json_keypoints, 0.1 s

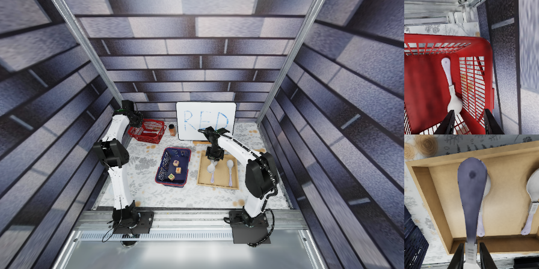R 295 -129 123, -1 6 -100, -23 -97 -6, 20. L 597 403 159, 57 10 -82, 81 -19 55, 36. Camera -50 -58 799, 63 0 -77, -1 -100 0
{"right": {"points": [297.1, -136.8, 242.3, 300.0, -109.7, 123.8, 290.7, -148.6, 121.4]}, "left": {"points": [528.3, 391.4, 256.8, 619.5, 397.4, 174.2, 574.0, 408.3, 143.6]}}

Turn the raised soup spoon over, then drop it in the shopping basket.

{"right": {"points": [292.7, -166.0, 265.5, 295.2, -154.3, 145.6, 288.8, -173.2, 145.3]}, "left": {"points": [505.1, 378.8, 276.5, 594.5, 387.2, 192.0, 547.8, 397.0, 162.3]}}
